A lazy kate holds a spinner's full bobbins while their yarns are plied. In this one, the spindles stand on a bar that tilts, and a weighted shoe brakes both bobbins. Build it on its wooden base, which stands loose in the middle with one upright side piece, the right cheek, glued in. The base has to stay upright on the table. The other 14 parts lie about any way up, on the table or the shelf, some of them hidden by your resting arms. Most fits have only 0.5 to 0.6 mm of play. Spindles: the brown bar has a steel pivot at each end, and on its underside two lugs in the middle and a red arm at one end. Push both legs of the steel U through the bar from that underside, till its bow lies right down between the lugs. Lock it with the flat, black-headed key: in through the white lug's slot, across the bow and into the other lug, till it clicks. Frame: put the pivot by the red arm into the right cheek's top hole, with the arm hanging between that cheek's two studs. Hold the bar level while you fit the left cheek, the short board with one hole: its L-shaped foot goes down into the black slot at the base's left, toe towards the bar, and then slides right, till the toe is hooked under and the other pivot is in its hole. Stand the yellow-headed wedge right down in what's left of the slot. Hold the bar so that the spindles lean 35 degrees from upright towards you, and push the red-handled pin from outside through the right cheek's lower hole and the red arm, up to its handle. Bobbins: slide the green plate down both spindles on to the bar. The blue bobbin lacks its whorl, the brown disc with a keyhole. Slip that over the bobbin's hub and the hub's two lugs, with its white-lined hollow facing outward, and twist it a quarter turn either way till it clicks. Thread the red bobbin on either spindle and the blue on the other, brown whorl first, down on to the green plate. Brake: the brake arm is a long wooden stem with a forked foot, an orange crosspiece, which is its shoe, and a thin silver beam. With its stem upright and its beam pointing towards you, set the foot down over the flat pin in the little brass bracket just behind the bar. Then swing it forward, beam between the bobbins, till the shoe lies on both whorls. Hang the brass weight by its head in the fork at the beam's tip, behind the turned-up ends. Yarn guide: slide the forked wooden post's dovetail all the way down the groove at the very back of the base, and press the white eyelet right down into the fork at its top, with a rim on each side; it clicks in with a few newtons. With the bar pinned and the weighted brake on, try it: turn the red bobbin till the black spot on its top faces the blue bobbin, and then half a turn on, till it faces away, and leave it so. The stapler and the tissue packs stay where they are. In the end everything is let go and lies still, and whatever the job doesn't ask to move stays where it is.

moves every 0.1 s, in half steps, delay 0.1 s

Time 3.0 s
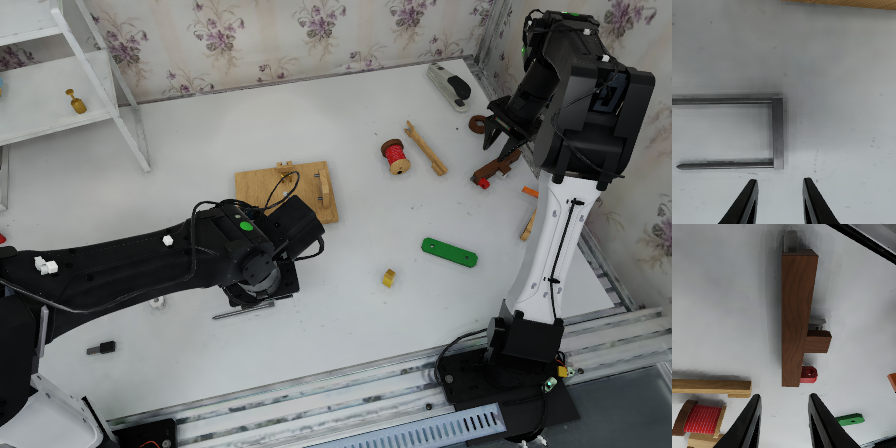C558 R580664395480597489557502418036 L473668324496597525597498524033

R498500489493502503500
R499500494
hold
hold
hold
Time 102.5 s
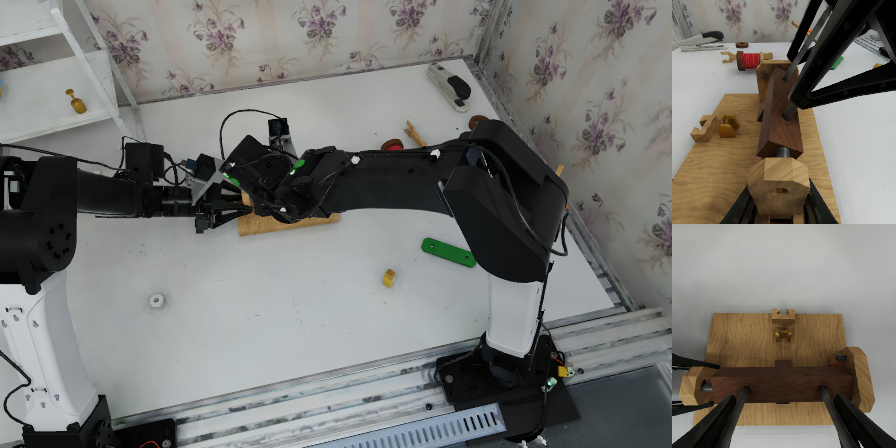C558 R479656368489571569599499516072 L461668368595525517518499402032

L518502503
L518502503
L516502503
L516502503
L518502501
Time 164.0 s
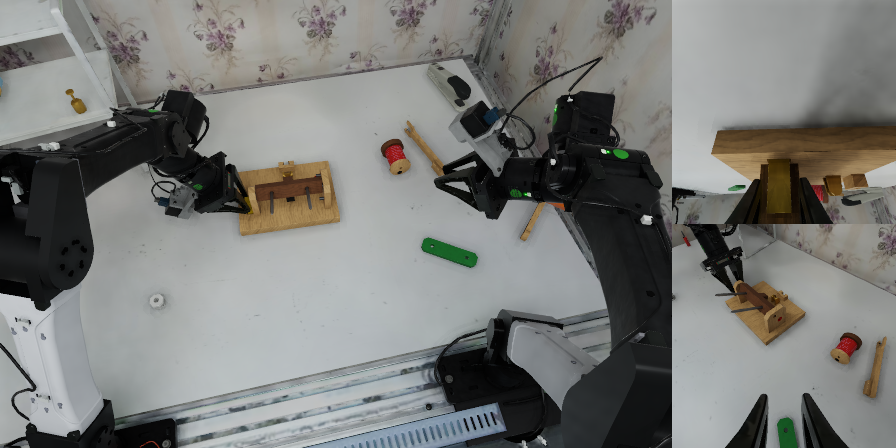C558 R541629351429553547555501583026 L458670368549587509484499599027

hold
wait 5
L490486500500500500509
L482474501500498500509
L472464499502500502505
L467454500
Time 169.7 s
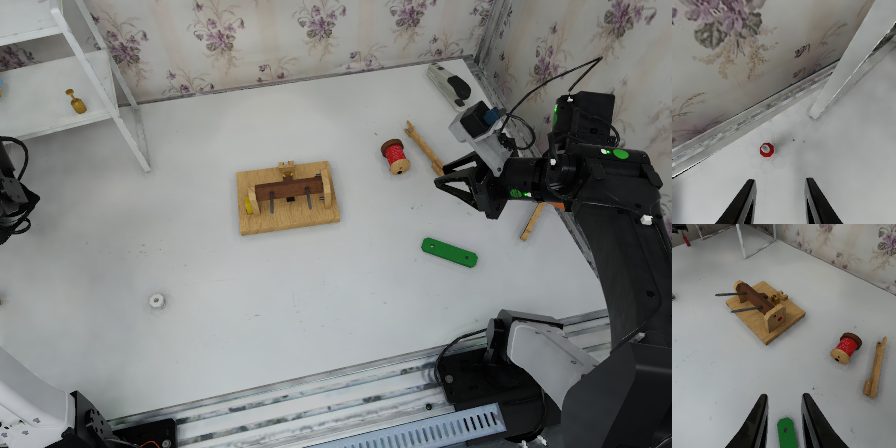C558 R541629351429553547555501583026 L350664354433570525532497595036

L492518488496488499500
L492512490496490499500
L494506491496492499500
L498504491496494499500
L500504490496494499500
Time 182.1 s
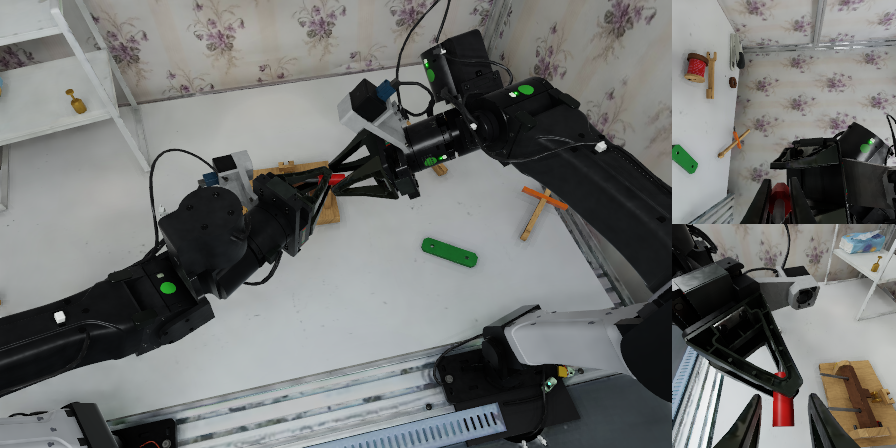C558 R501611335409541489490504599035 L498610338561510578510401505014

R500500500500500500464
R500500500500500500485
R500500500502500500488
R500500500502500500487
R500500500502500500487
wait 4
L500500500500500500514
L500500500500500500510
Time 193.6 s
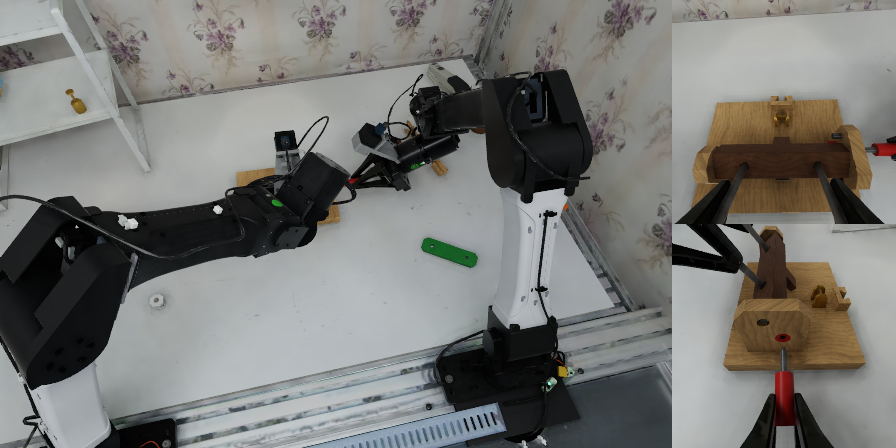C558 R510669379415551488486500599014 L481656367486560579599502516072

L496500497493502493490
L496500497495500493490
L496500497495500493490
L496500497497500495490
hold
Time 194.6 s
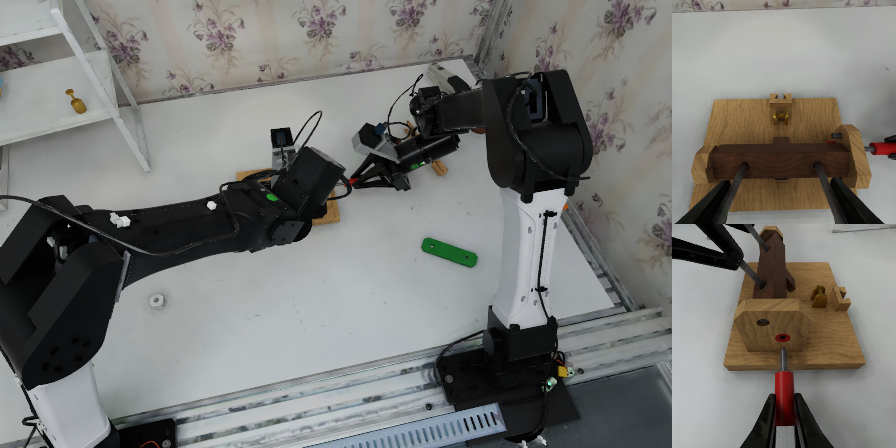C558 R510669379415551488486500599014 L481656367489563577599499516072

L500500498498500500490
L500500500
L500500502494500499490
L500498502494500499490
hold
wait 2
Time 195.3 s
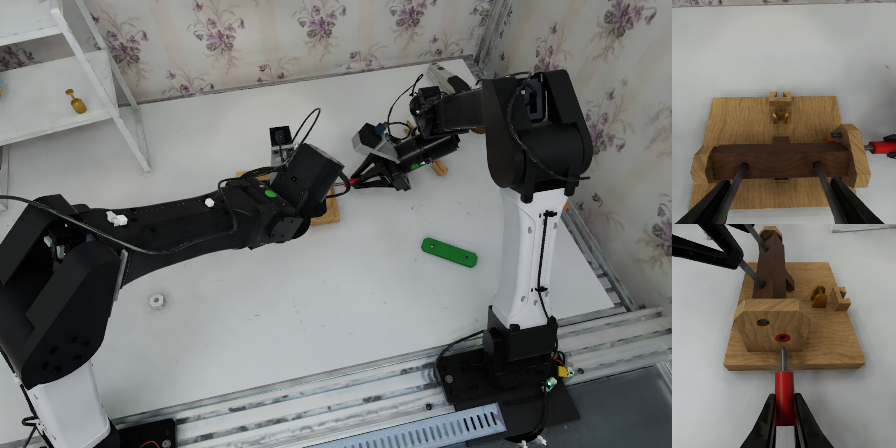C558 R510669379415551488486500599014 L481656367490565575599498515072

hold
hold
hold
hold
hold
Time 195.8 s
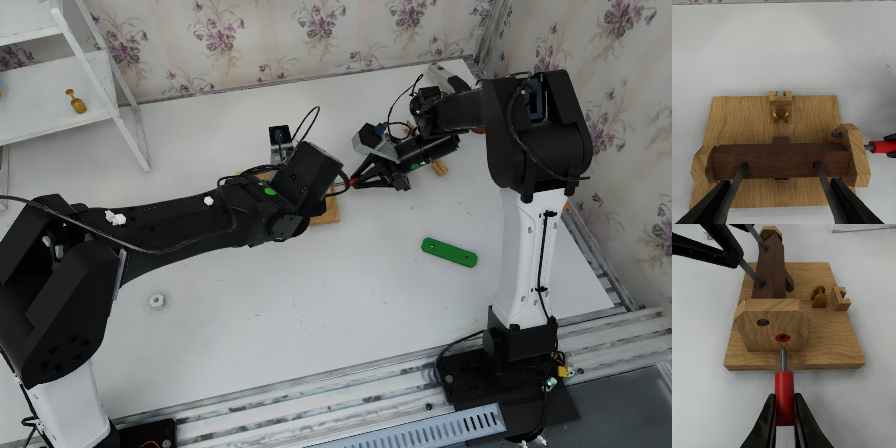C558 R510669379415551488486500599014 L481656367490566575599498516072

hold
R498498500498500500490
R496496499494500501490
R494496499
R494496499
R492496500
R491496502
R493496503
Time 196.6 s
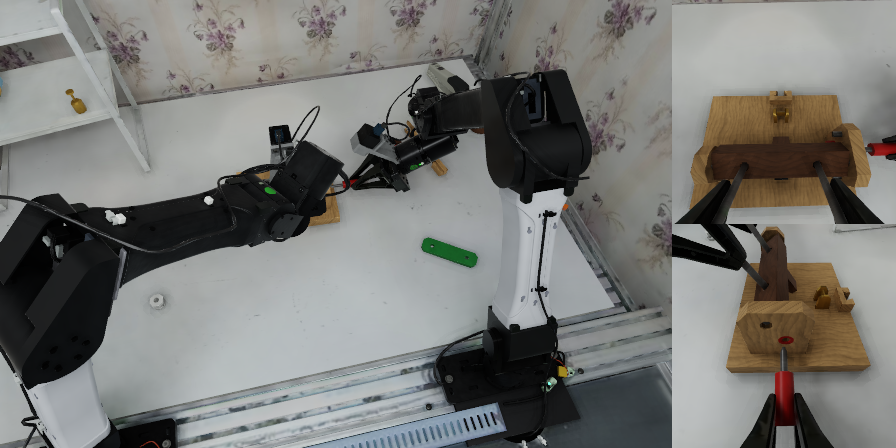C558 R510669378415551486485501599014 L481656367490566575599498516072

R495496505
R497496506
R497496506
R497496506
R497496506
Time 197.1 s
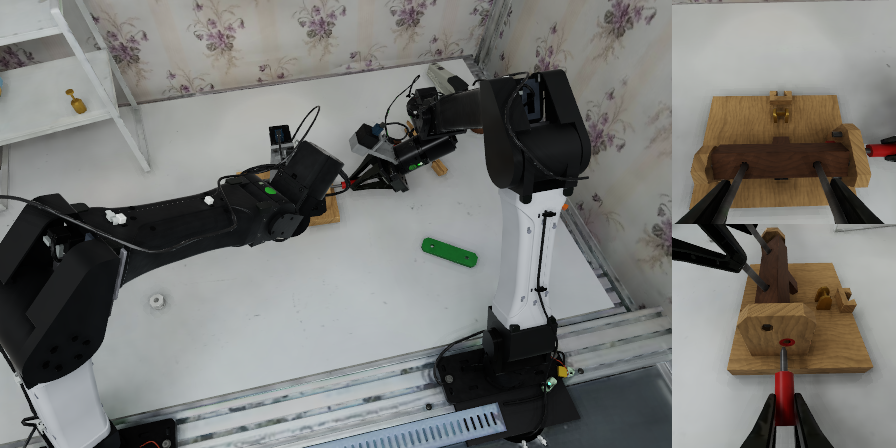C558 R509669378415551486485503599014 L481656367490566575599498516072

R497496506
R497498504
hold
hold
hold
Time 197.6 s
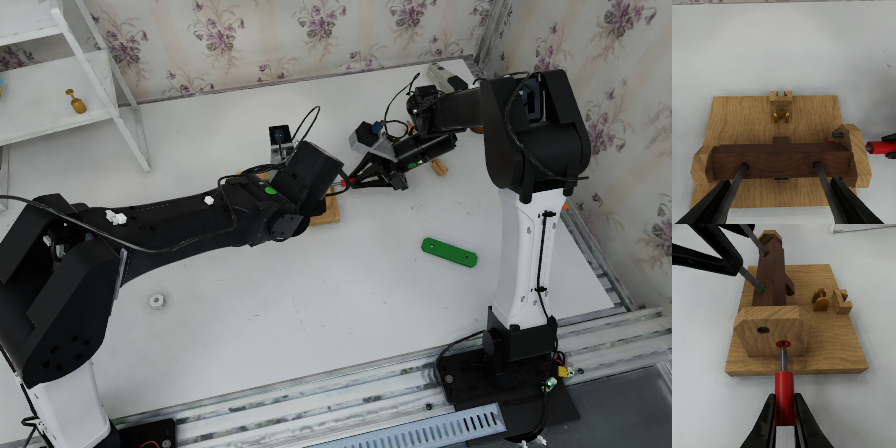C558 R509668379415551487486502599014 L481656367489566575599498516072

R498500500
R498500502
R496500499
R494500501
R494502499
R494502499
R496502499
R496502497
R496502497
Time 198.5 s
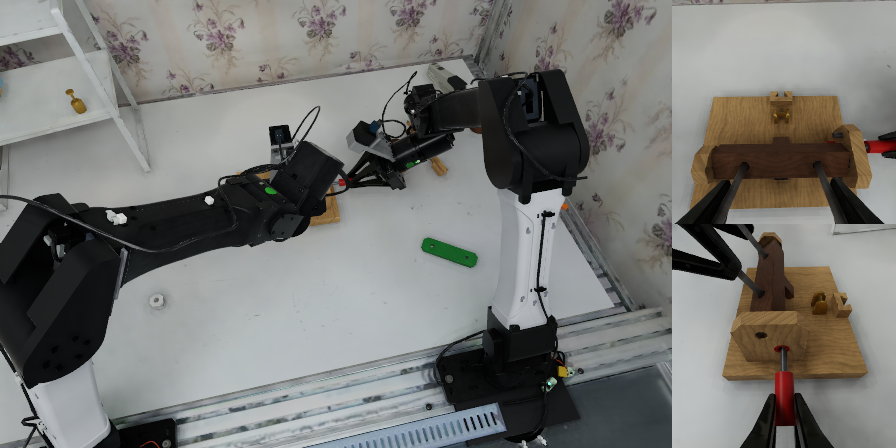C558 R508668379415551487485502599014 L481656367489565575599498516072

hold
hold
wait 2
R496502497
R492500498
R490500498
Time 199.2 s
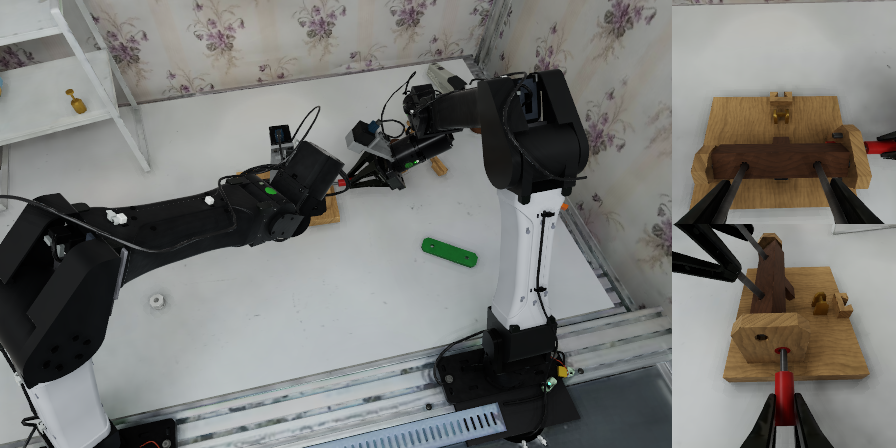C558 R508668379415551486486503599014 L481656367489565575599498516072

R486500497
R486500499
R486500499
R488500498
R490500498
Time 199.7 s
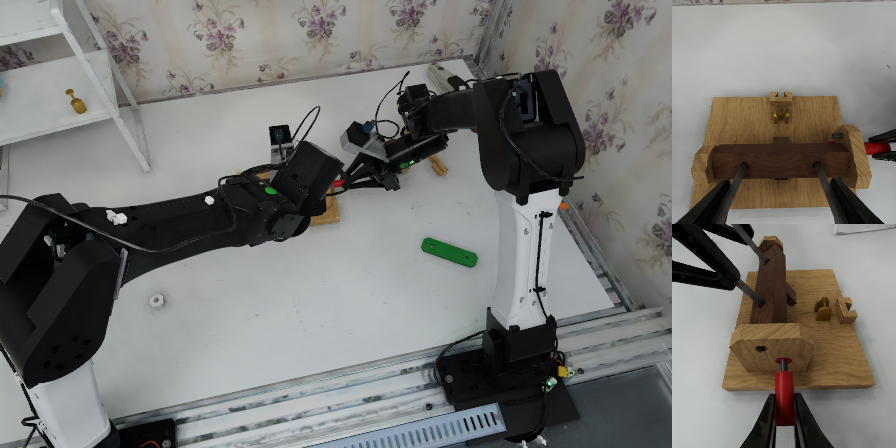C558 R505668378415551485485504599014 L481656367489565575599498516072

R490500498
R490500498
R492500498
R492500498
R496500499
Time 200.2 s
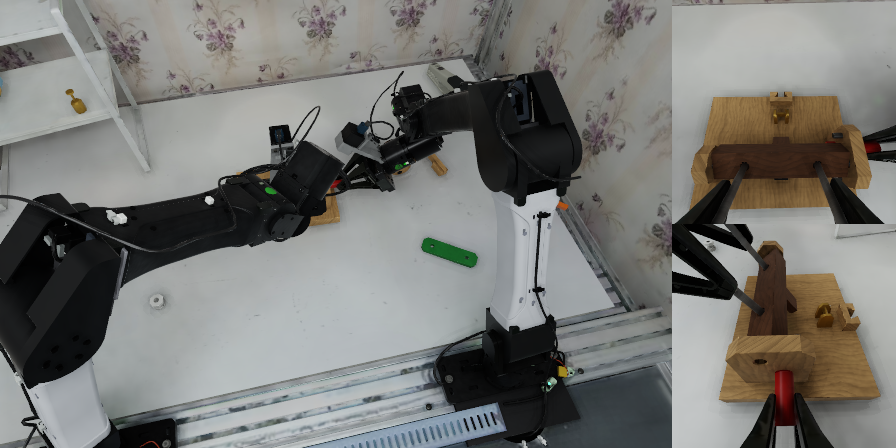C558 R503668378415550485485504599014 L481656367489565575599498516072

hold
hold
hold
hold
hold
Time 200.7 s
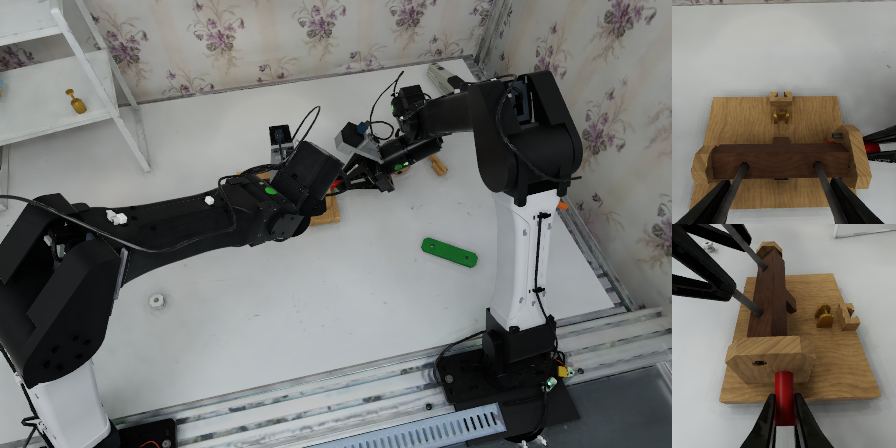C558 R503668378414549486486504599014 L481656367489565575599498516072

hold
hold
hold
R498500500500500498514
R498500500500500498514
R498500500500500498511
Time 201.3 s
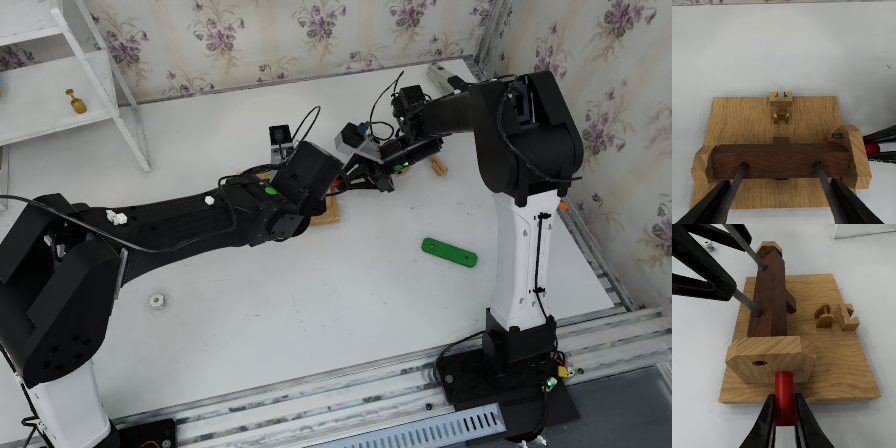C558 R501668377414550486485503599025 L481656367489565575599498516072

R506500501
R513500505
R512498502
R510498502
R508498502
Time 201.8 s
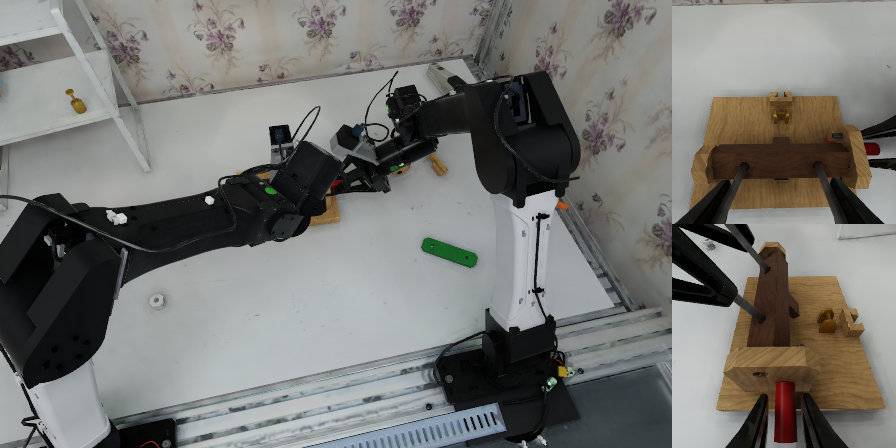C558 R501669377415550485484502599025 L481656367489565575599498516072

R506498501
hold
hold
hold
hold
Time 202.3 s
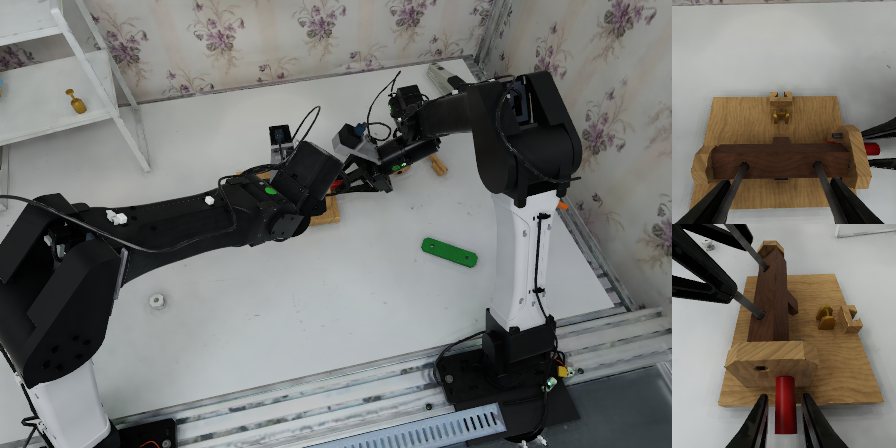C558 R502668377415550486485503599025 L481656367489565575599498516072

L500500500500500500522
L500500500500500500522
L500500500500500500519
L498506498
L499506496
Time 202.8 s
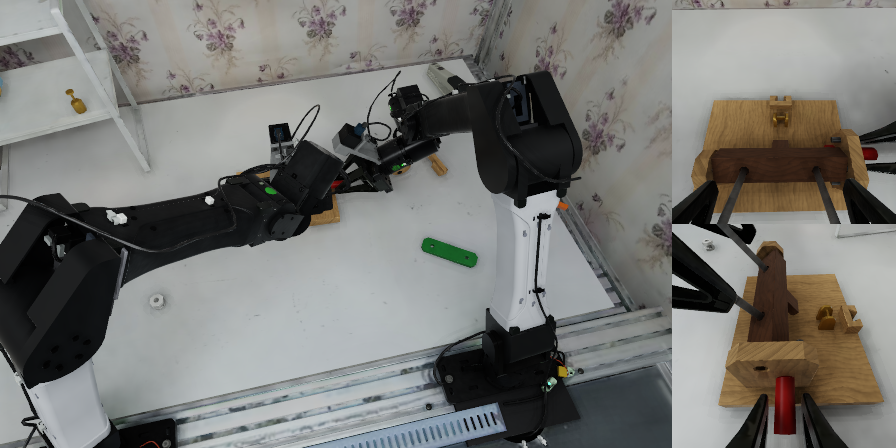C558 R502668377415550486485503599025 L481655368489564576599497516092

L499506496
L501506494
L501506494
L499506496
L499506496
L499506496
L501504496
L500504498
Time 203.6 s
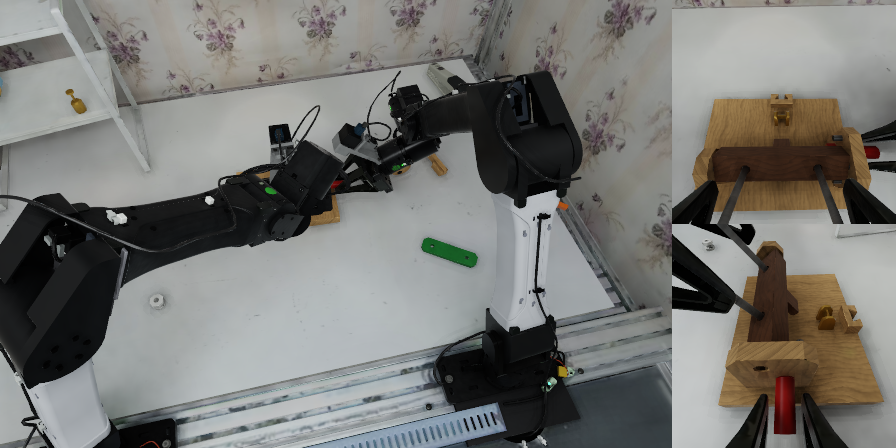C558 R502668377415550486485503599025 L480655368489565575599498516092

hold
hold
hold
R509496504500500500526 L505490487
R517492505498500500526 L507480473
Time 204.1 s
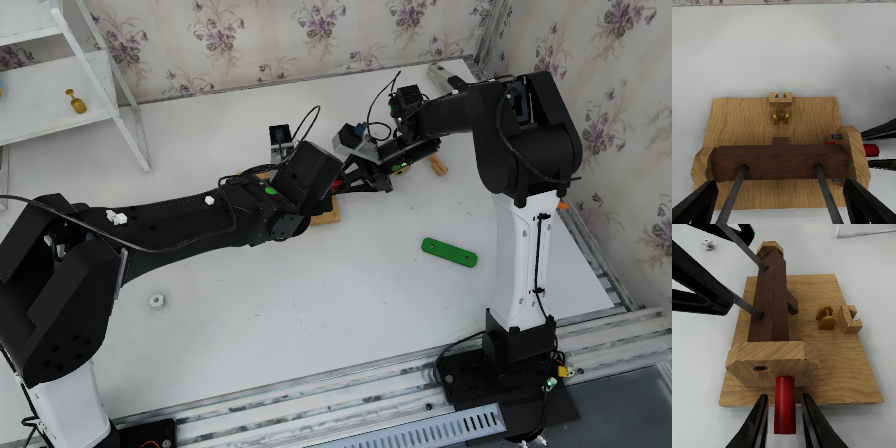C558 R502668377415550486485504599037 L481656367489565575599498516092

R525488507498500500514 L507468465
R527484507 L508456459
R538476493500502492500 L502444460507498497500
R550470481497506483500 L497438463507496495500
R566464462496512469500 L484436456507498497500
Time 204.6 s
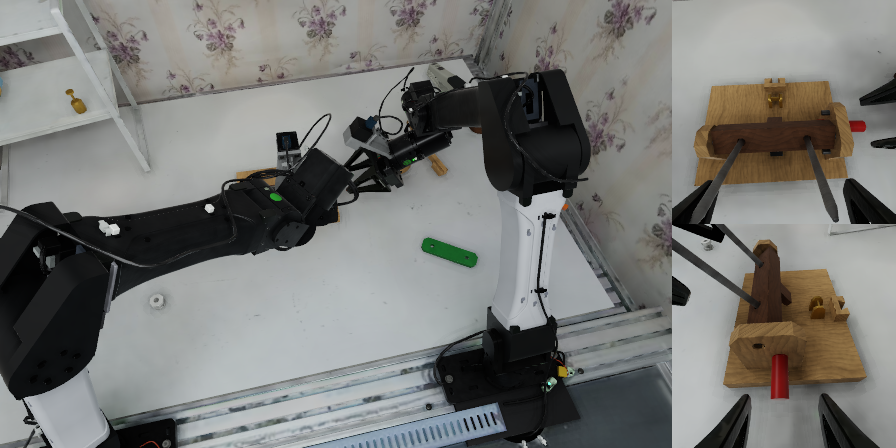C558 R508665379415552488488504599051 L483653361491567573599500513092

R578470444492518456500 L475438450507500497500
R597486421486526438500 L436440443509510498500
R609500411482534425500 L403440443511518498500
R620516405480540417500 L379442442513532496500
R627528404479542410500 L371436453518542493500
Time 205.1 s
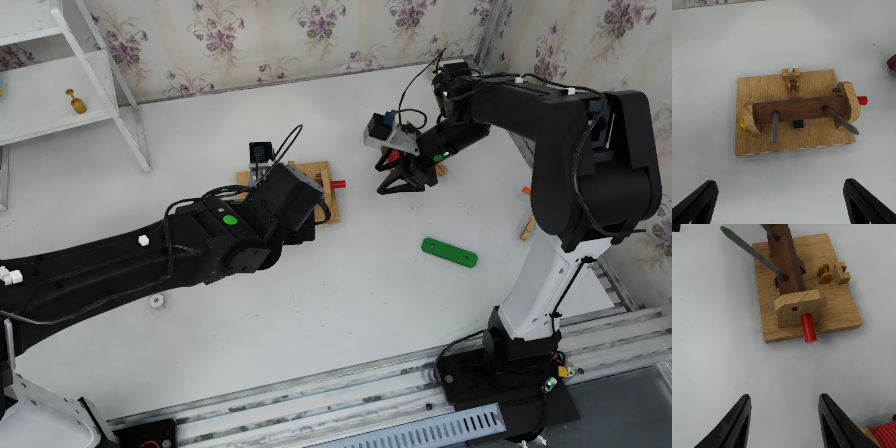C558 R523655368433574500503503600051 L472646348495567574600500506092

R630542405477544410500 L374438455520550494500
R632552405477546410500 L385442453519558496500
R623560412478542416500 L403448455517562497500
R613560420483538421500 L414458451514564501500
R586564447487528440500 L431472446509566504500
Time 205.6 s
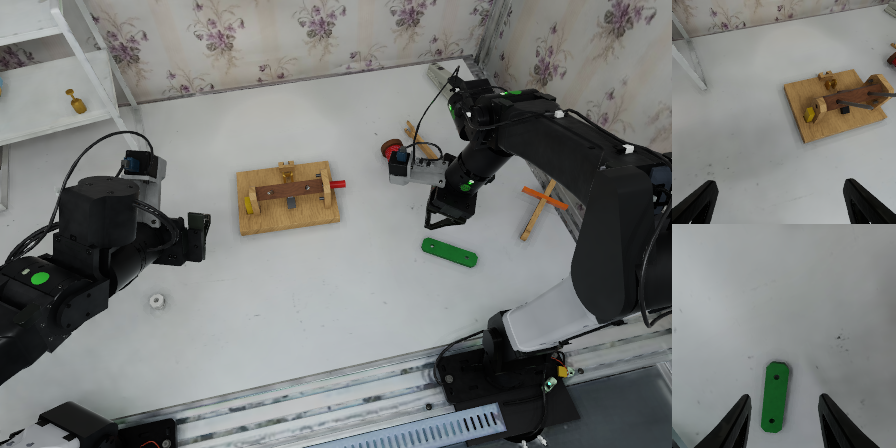C558 R545659352477597504531503595051 L439636339513560579599497487092

R562566465492520456500 L444484440507568503500
R535548486495512473500 L462488442506566501500
R519530498499506484500 L474484444506564499500
R507514505500502490500 L490468455513558496500
R504514503499500494500 L497454465519550496500
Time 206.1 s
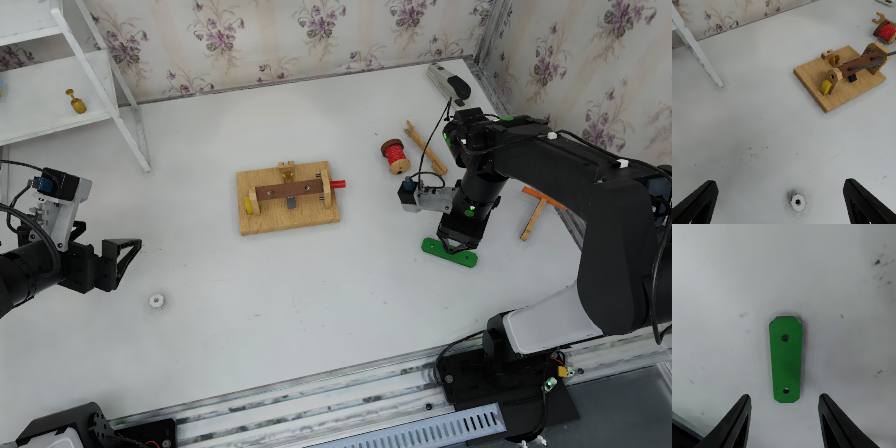C558 R554667346498600502542499591051 L419634330529560574594498465092

R502514498497498493500 L507462473519540496500
R503514496495498495500 L510466478517532495500
R501514494495498495500 L517468485515524497500
R501512494 L516468493513516496500
R501506496 L515472497511512498500
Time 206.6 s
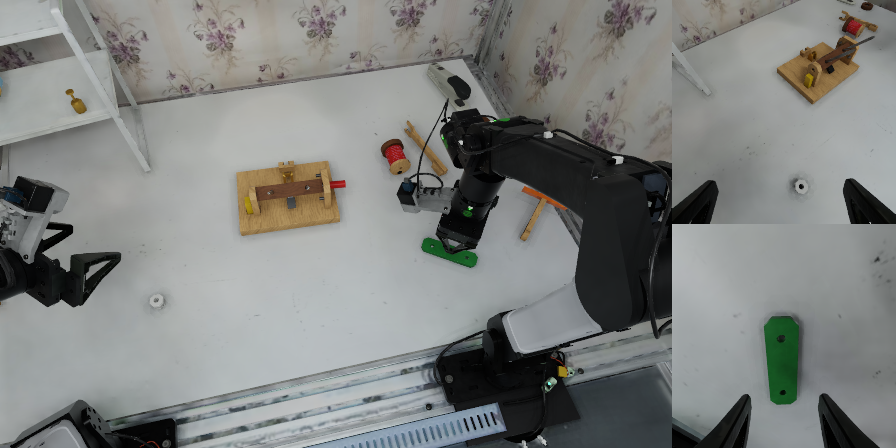C558 R554668346500600501541499591051 L417633326542557570586498450092

L510474500511508498500
L508474502509506498500
L506474503509504498500
L504478503509502498500
L502488500
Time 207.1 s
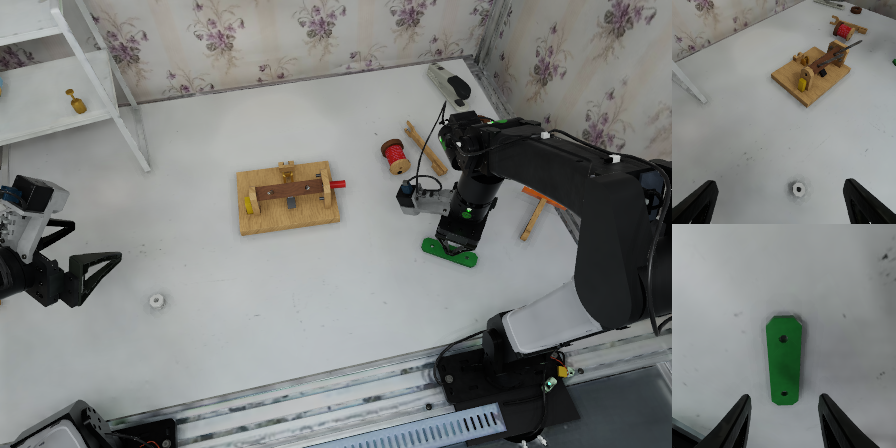C558 R554668346501600501541499591051 L418631326545555570584499446092

L502494500
hold
hold
hold
hold
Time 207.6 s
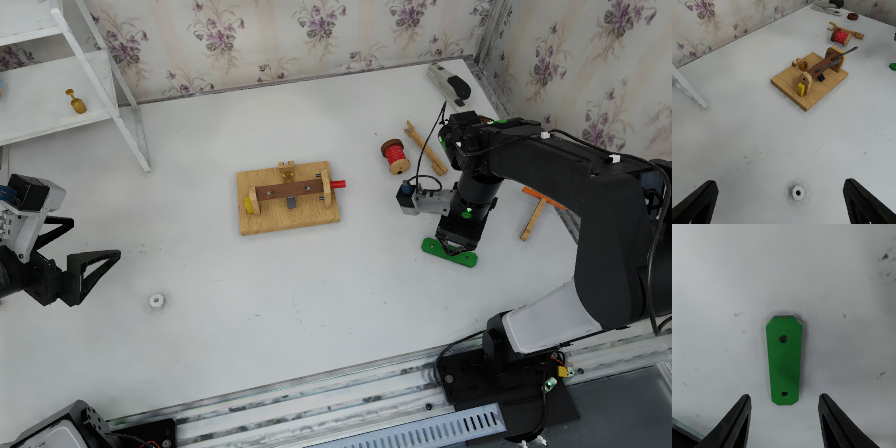C558 R554668346501600501541499591051 L418629326546553571584499446092

hold
hold
hold
hold
L500504498
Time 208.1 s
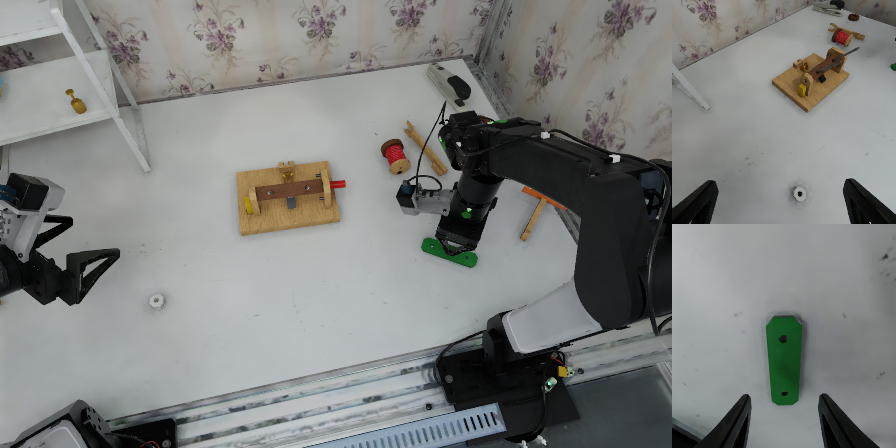C558 R554668346501600501541499591051 L418629326546553572584500446092

R500512500 L500504498
R502524500 L500504498
R502534500 L500504498
R502534502 L500504498
R498528508 L500504498
R498518510 L500504498
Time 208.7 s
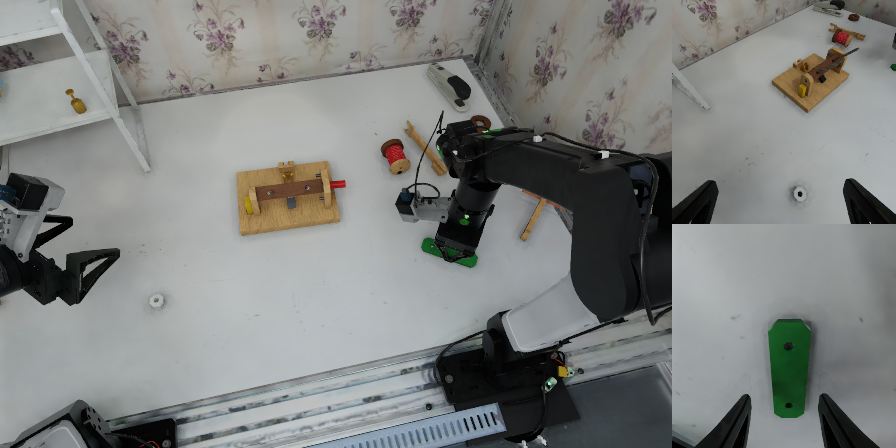C558 R554674345501600499541501591051 L418629326546553571584500446092

R498516508
R499516506
R499520504
R500520502
R499518504
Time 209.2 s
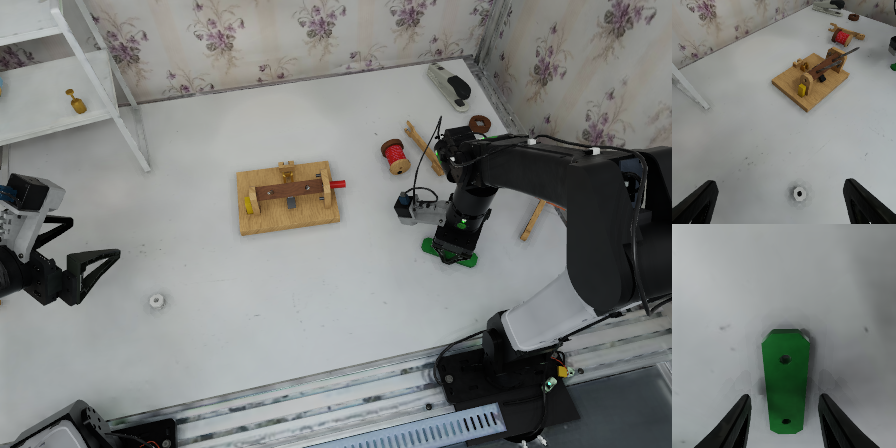C558 R554677345501600500541500591051 L418629326546553571584500446092

R499512504
R499506504
R500504502
hold
hold
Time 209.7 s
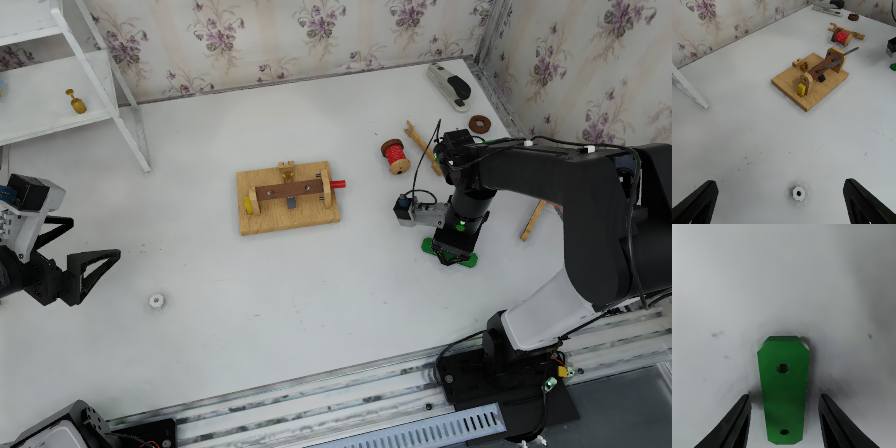C558 R554678346501600500541499591051 L418629326546553571584499446092

hold
hold
hold
hold
hold
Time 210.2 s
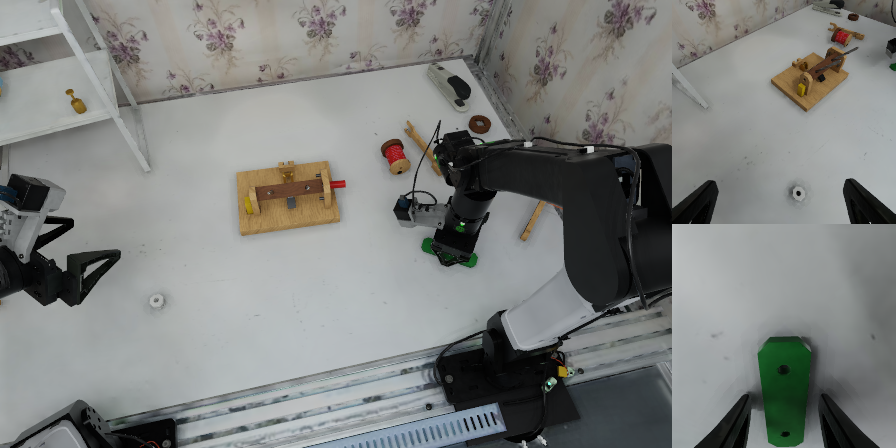C558 R554679346501600501541499591051 L418629326546553571584499446092

hold
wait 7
R500500500500498500460
R500500500500498500460
R500500500500500500467
R500500500500500500471
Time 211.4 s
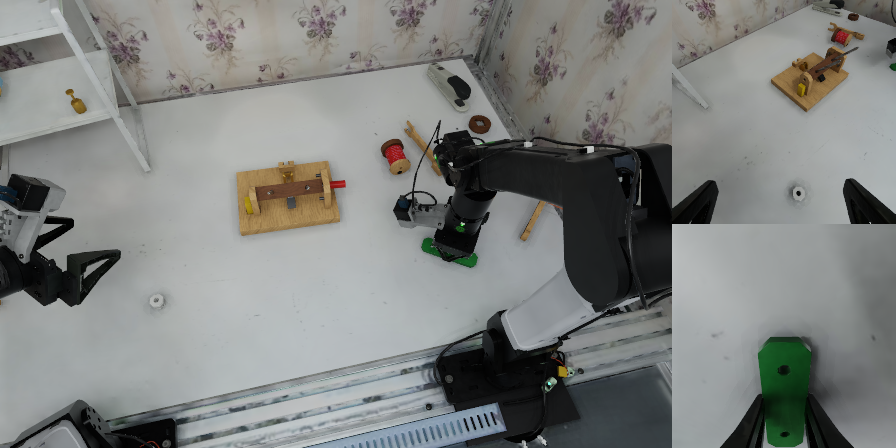C558 R554679346501600501540499592030 L418629326546553571584499446092

R500500500500500500472
R500500500500500500471
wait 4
R500488500
R500478500
R498466500
R495456503
R480438510508496500490
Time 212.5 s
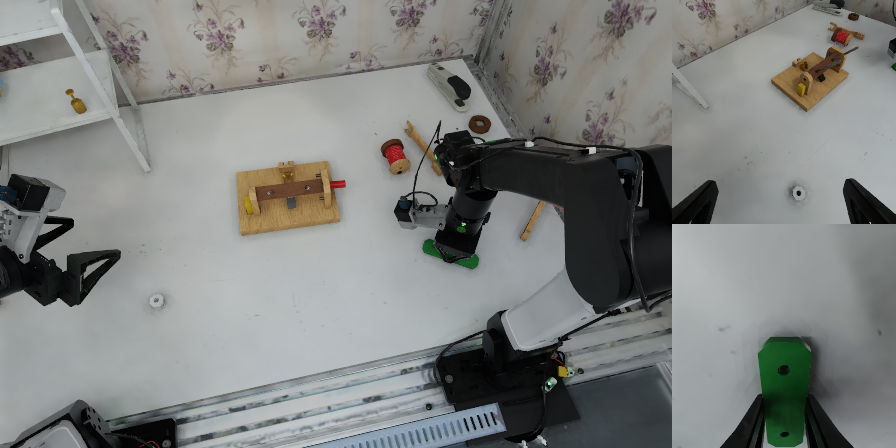C558 R554677345501600499540500592030 L418629326546553571584499446092

R465426512510492500490
R437406510519486498490
R415392508523484496490
R395382508529482496490
R386380509534484494490
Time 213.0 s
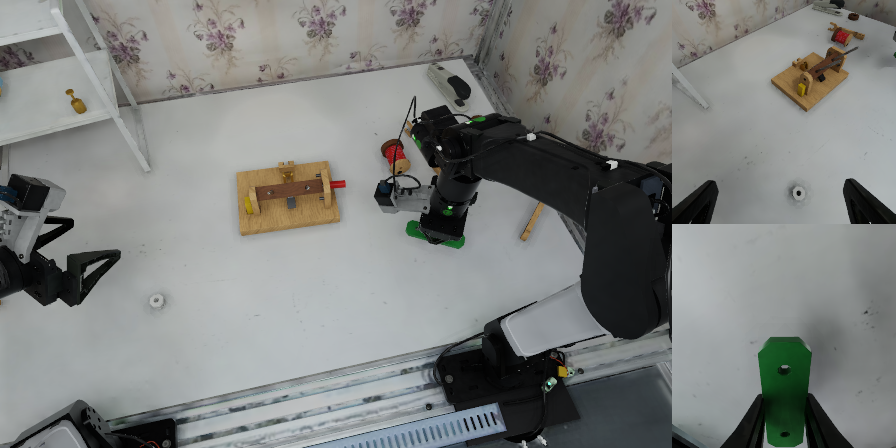C558 R540660347499599512526489596030 L418629326546553571584499446092

R380390511538484493490
R375398514540484493490
R368420519544484492490
R361436526547482491490
R358456529550480493490
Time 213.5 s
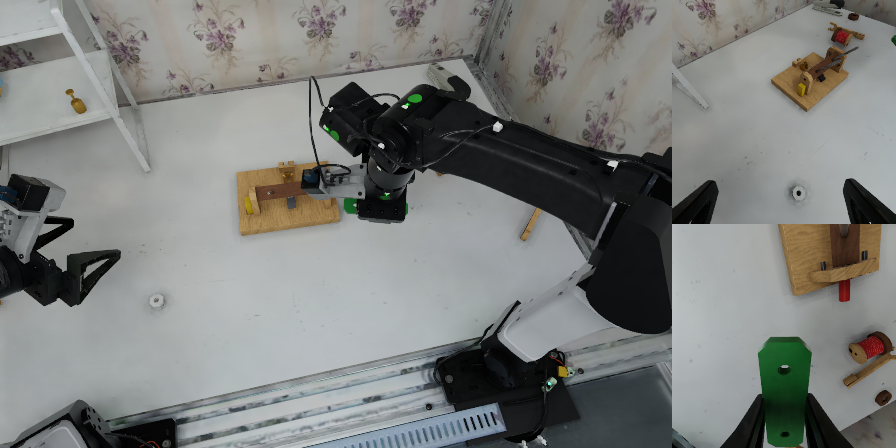C558 R515644348496595531507469595030 L418629326546553571584499446092

R352464537553480498490
R364478541553484502490
R372484542550484504490
R402492544540490506490
R426498545533494508490
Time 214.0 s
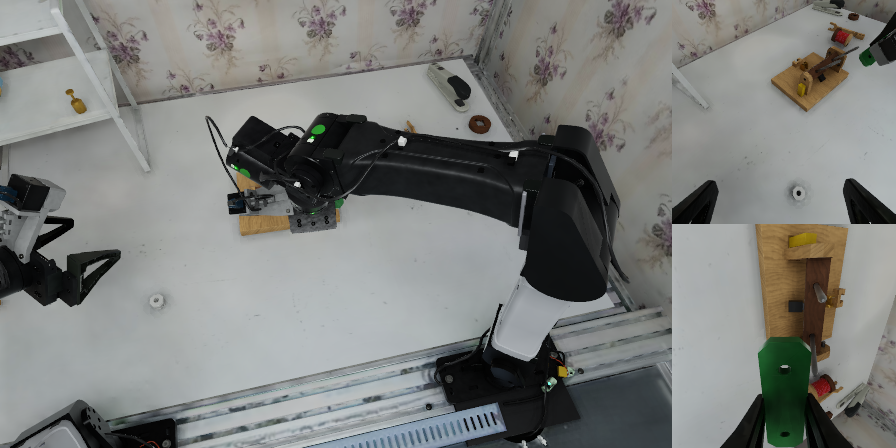C558 R490645350494586551488449585030 L418629326546553571584499446092

R452488538525498509490
R464480526520500510490
R476480518515500507490
R481484513513500505490
R484486511511500504490
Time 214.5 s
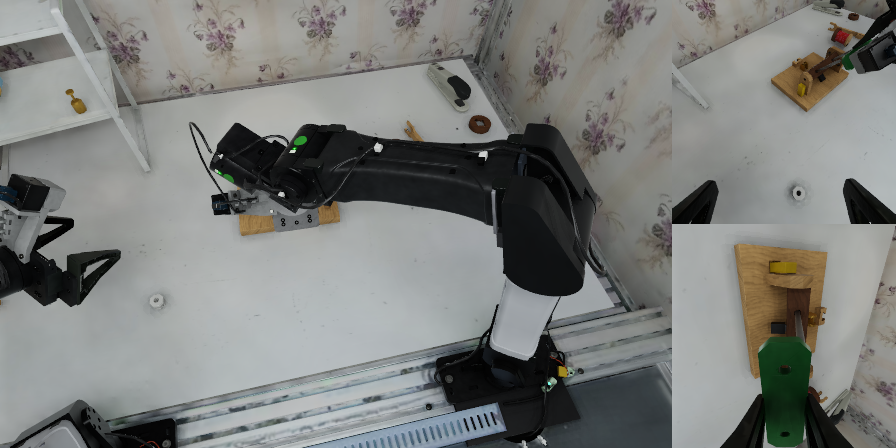C558 R484646354491582557487442581030 L418629326546553571584499446092

R484486511509502504490
R486488508507502503490
R489492504506502503490
R491490502
R493490503
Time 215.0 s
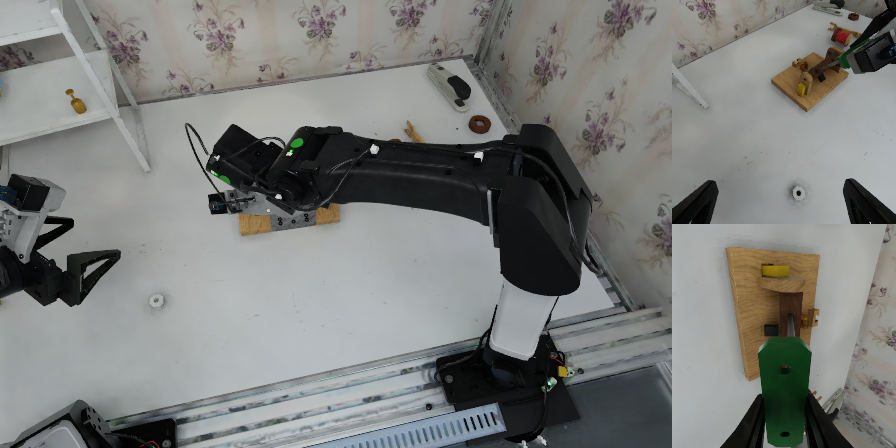C558 R483645355491579561487439578030 L418629326546553571584499446092

R496494501
hold
hold
hold
hold
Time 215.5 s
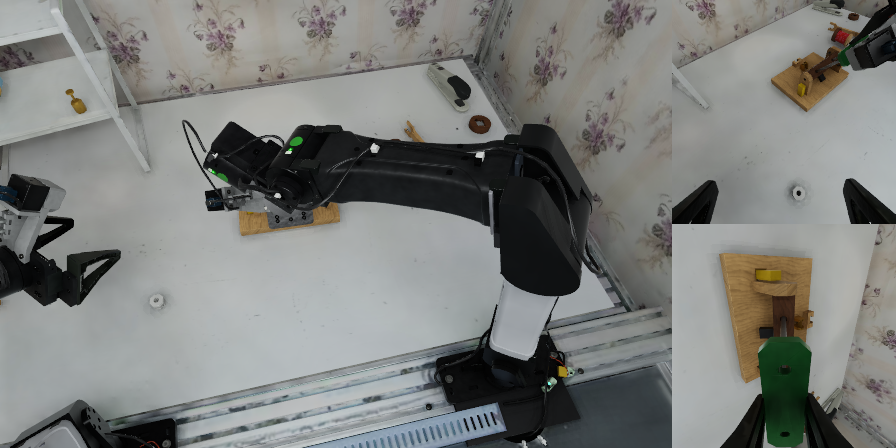C558 R482644355490578561488438578030 L418629326546553571584499446092

hold
R502504502
R503506505500500498490
R503508507
R502508509
R502508509
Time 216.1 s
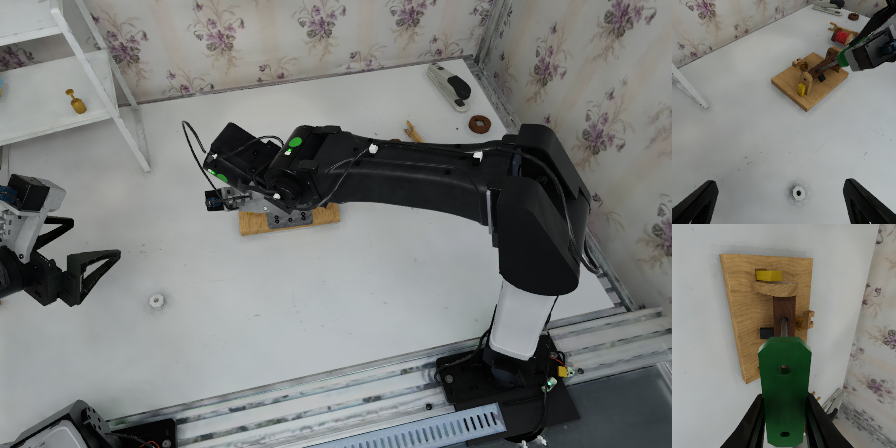C558 R482644356490578561489438578030 L418629326546553571584499446092

R504508509
R505508507
R505506505
R507508505
R507508505
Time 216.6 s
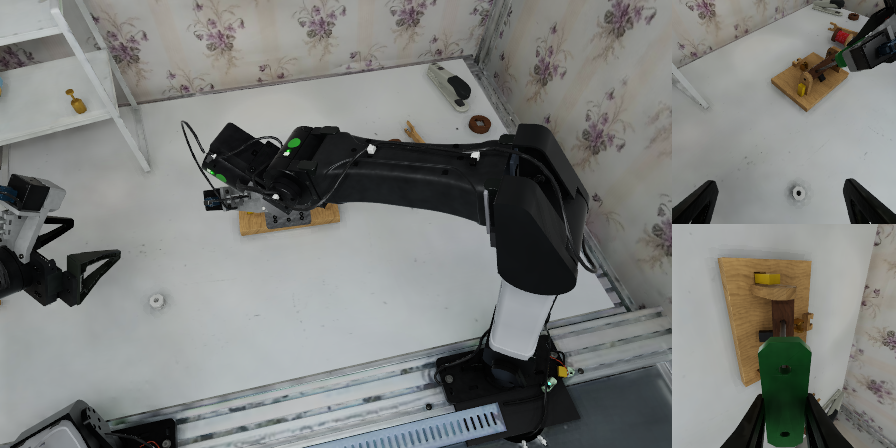C558 R481644356489578562489438577030 L418629326546553571584499446092

R507508505
R507508503
R507508503
R508508502
R504506501
hold
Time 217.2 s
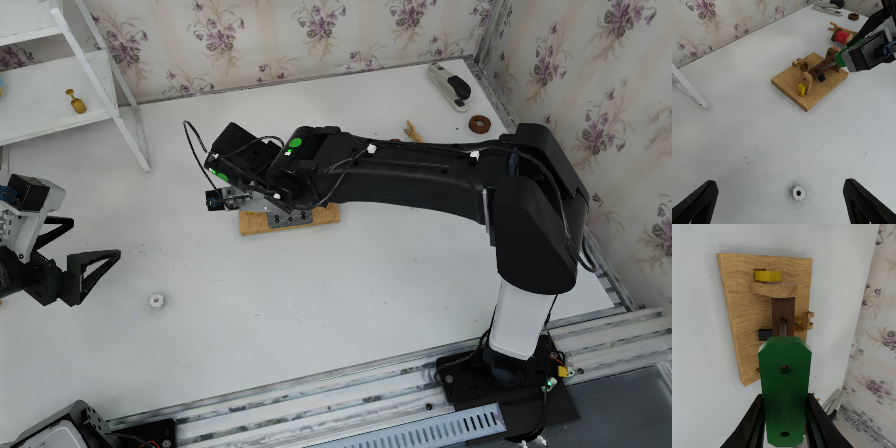C558 R482645356490578562488438577030 L418629326546553571584499446092

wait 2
R500502502
R500504502
R499504504
R499506504
R499506504
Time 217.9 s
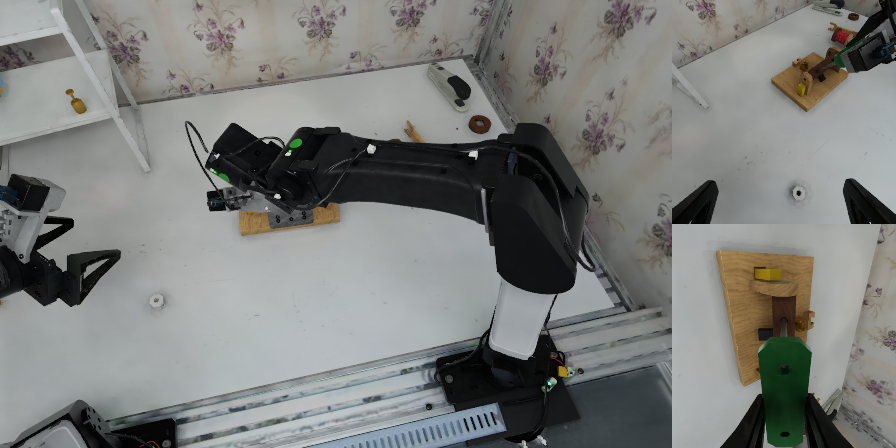C558 R482646357490578562488438577030 L418629326546553571584499446092

R499506504500502500490
R500504502
hold
hold
hold
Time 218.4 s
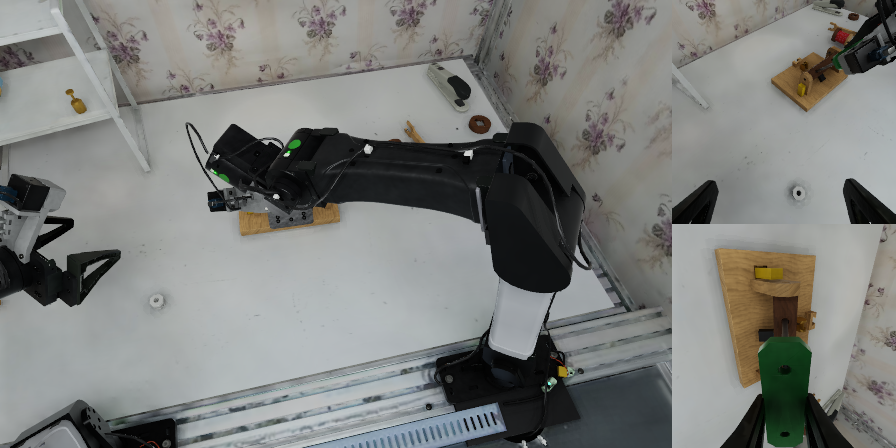C558 R482647357491578561488438577030 L418629326546553571584499446092

hold
R498510508
R497522516
R495530524
R495536526
R493532525
R492532523
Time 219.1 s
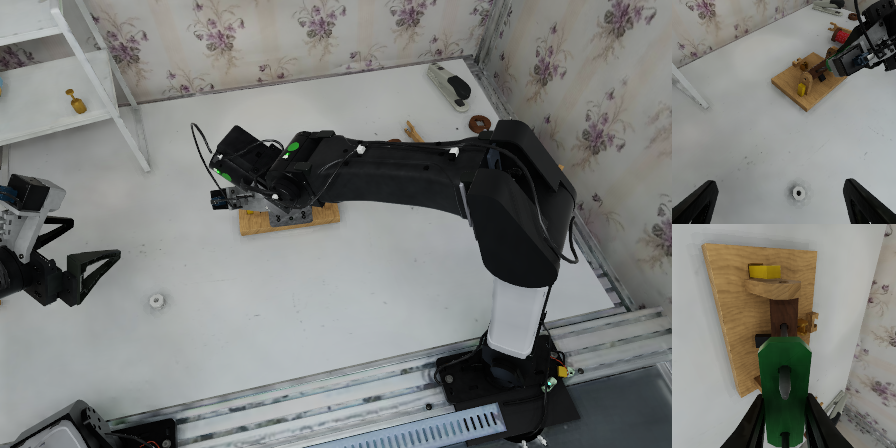C558 R482651361492578562489437577030 L418629326546553571584499446092

R492530521
R492528519
R493524515
R494516509
R495514507
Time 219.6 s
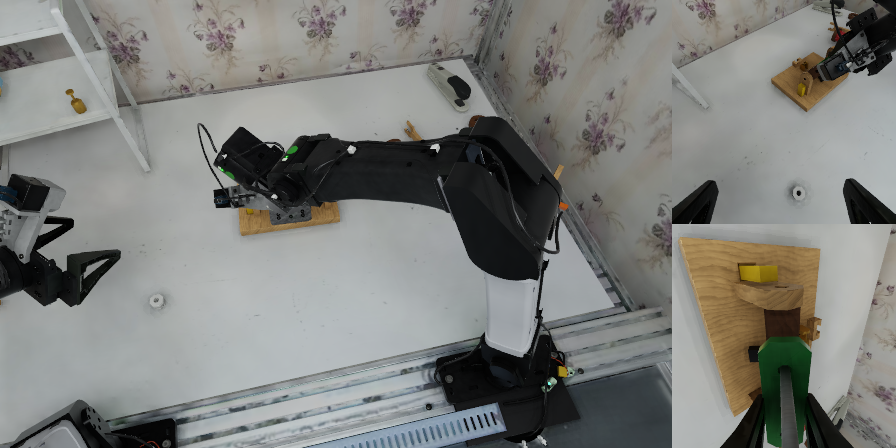C558 R481656365492578562490437577030 L418629326546553571584499446092

R495514507
R494518509
R494520509
R495516507
R495510503
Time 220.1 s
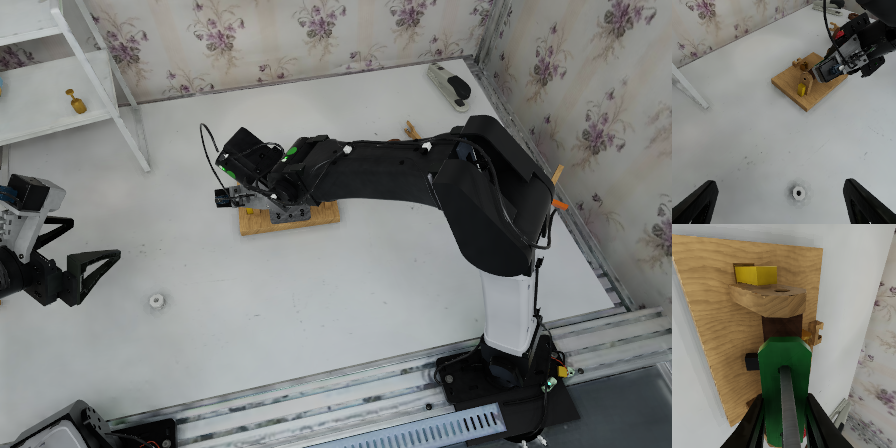C558 R481659367492578562489437577030 L418629326546553571584499446092

R496506499
R498504500
R498504500
R498502500
hold
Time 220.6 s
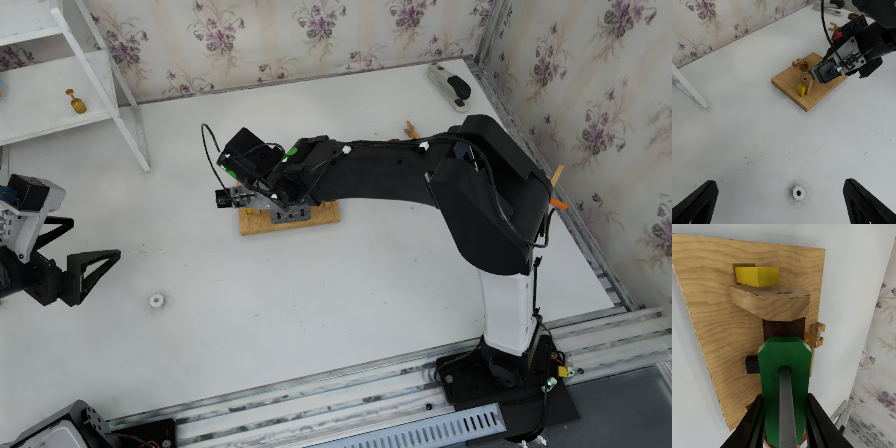C558 R481659368492578562489437577030 L418629326546553571584499446092

hold
hold
R498500498500498500514
R498500498500498500513
R498500498500500500512
